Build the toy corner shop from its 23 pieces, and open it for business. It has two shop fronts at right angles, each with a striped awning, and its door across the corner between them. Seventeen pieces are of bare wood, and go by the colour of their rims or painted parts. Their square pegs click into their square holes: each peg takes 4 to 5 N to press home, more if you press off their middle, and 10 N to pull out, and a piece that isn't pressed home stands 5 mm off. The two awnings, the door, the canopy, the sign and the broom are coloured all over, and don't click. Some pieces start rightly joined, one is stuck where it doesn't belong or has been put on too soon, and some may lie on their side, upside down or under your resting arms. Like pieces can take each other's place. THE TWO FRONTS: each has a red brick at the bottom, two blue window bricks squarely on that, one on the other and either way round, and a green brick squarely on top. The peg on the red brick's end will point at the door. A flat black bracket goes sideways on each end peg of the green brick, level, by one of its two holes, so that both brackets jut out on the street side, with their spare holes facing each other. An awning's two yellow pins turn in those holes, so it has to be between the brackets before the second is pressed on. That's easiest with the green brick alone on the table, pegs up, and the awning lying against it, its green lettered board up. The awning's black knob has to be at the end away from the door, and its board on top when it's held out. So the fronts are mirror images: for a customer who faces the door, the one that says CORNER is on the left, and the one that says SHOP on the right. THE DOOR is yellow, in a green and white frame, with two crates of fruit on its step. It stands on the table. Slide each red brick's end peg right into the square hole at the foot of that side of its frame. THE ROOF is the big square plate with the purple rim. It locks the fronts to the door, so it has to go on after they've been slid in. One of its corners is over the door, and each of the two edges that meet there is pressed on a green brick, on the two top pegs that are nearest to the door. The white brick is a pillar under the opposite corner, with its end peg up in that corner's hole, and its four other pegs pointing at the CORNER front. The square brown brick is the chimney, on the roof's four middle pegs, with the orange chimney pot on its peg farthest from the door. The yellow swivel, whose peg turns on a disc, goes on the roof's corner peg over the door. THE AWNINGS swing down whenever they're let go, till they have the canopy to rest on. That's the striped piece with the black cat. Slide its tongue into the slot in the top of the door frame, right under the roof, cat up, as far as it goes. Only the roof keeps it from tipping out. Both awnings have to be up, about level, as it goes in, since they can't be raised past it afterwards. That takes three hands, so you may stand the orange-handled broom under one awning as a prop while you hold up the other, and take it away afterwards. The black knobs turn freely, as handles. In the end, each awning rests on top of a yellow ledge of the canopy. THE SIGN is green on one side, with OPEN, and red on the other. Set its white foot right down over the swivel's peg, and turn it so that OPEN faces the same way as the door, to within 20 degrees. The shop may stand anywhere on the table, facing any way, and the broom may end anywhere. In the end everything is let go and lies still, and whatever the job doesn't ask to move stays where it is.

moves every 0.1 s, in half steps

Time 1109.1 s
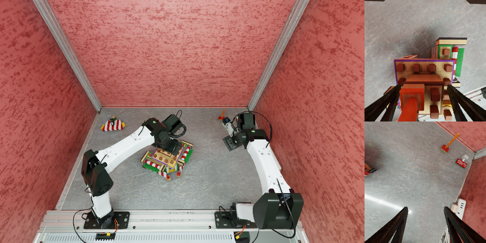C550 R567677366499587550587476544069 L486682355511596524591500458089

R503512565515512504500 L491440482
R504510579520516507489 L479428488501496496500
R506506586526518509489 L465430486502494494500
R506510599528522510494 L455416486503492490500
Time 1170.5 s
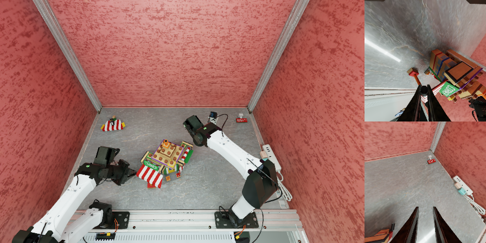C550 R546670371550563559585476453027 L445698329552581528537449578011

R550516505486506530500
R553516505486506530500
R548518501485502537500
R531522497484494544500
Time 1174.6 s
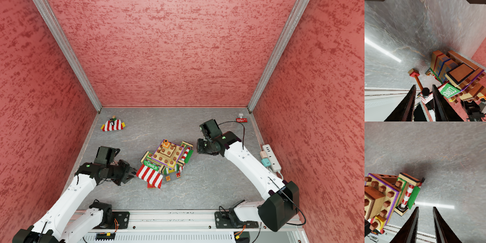C550 R527680354479589540597522502027 L444699328550582528538451578031

R487482500509494508500 L502496501
R489484501509494508500 L503494503
R492490501506494505500 L503494503
R494498501 L487470494
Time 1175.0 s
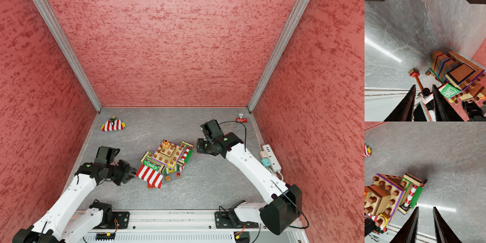C550 R526678354476587543597525505027 L444699328550582527538451579032

R497502500 L472444484
L456412503507506504500
L452392520515514507500
L460410539515520513506
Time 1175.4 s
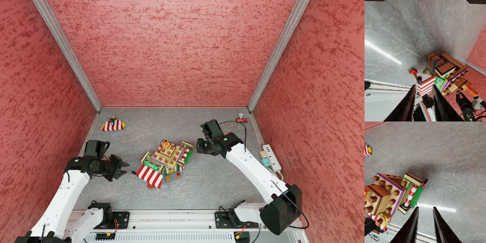C550 R526678354475587543597525506027 L436687331546583531539449577033

L468436548513524516506
L472454555512524517500
L480466540513518513500
L475466549514516514505
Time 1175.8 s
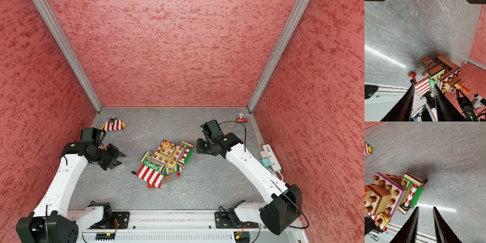C550 R526678354475587542597525506027 L432681339543585529550450571038

L470466558516516518505
L462462580517516520500
L472470562516512516500
L470474561516512516500
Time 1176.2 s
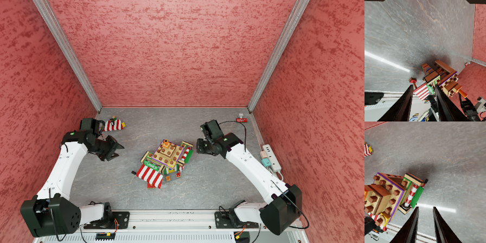C550 R526678354475587543597525507027 L427679348538588530559452565041

L468474567516514518500
L460470586519516521500
L468476564516512516500
L468482564514514517506
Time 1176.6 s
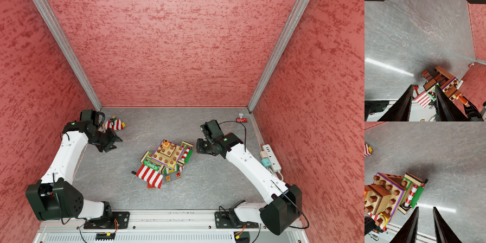C550 R526678354475587543597525507027 L423677358533589531567455558043

L462482570516514518506
L455482588518516523500
L465486567514512517500
L464488569516512518500
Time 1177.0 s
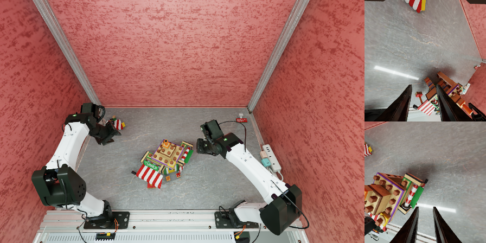C550 R526678354475587543597525507027 L418677368527591532575459552047

L461488575515514520500
L450490591518516523500
L461492572514512517500
L461498566513512519507
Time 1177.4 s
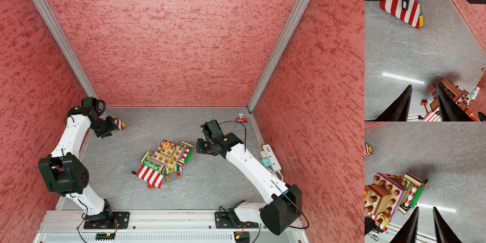C550 R526678354475587543597525507027 L412679378521592533582465545048

L458496572515514520507
L450498588515516523500
L458500569512512517500
L457506568512512517500
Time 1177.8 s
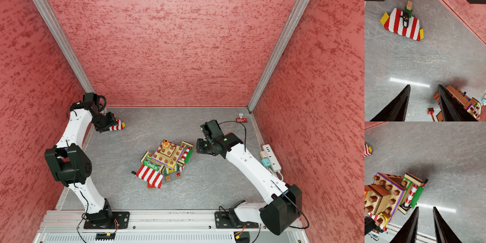C550 R526678354475587543597525507027 L407681387516593534588471538053

L455506569512514520500
L448510584515516523500
L458508566512512517500
L456514565510512519500
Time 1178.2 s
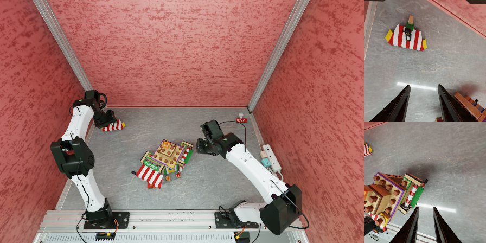C550 R526678354475587543597525507027 L401685396510593534592478532053

L452514570512514520500
L445520582512516523500
L456516562509510518500
L454522558509510518500
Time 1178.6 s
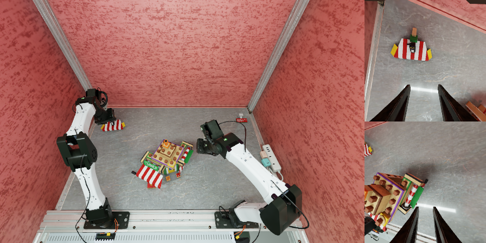C550 R526678354475587543597525507027 L395690405504594535596486525053

L453526560509512520500
L450528570511514522500
L456522559510510516500
L462524549508508515500
